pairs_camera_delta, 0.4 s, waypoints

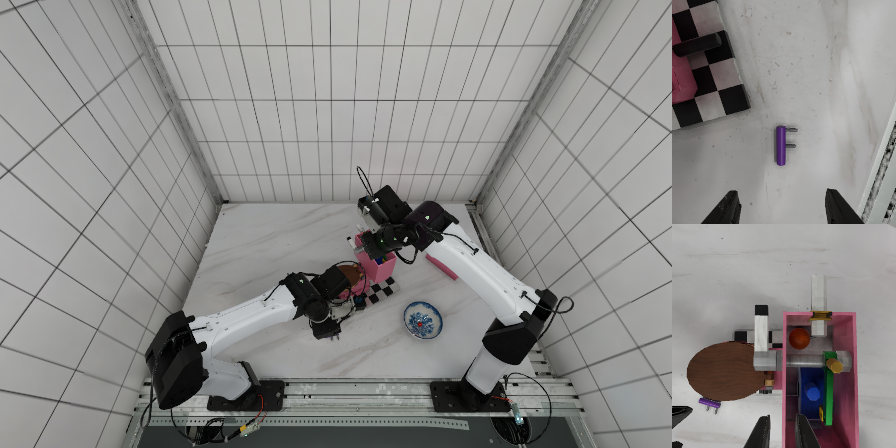R 96 56 729, -24 22 95, 89 -35 31, 18. L -13 281 767, 27 57 78, 23 74 -63, 53. Camera 882, 0 -64 -76

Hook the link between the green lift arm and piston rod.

R: position x=-1 y=-1 z=+0 rotation rx=-0.1 ry=+0.1 rz=+0.1 grip=+1 | L: position x=+4 y=+23 z=+25 rotation rx=-0.7 ry=-0.4 rz=+0.4 grip=+1
